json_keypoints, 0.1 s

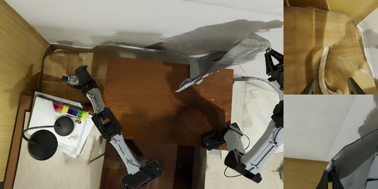R 255 -350 518, 100 6 -3, -2 -17 -99, 9. L 652 348 -103, 58 42 -70, 77 -55 31, 55. Camera 208 132 1248, 14 -7 -99, -43 -90 0
{"right": {"points": [135.7, -357.0, 521.5, 255.7, -347.8, 532.3, 255.2, -352.6, 503.9]}, "left": {"points": [583.1, 298.0, -19.0, 681.4, 327.4, -91.7, 623.3, 368.8, -114.9]}}

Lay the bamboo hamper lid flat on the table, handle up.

{"right": {"points": [136.8, -359.0, 519.0, 256.8, -350.6, 525.1, 256.4, -353.8, 505.3]}, "left": {"points": [581.5, 303.9, -30.9, 679.0, 331.7, -105.6, 619.3, 372.5, -129.5]}}
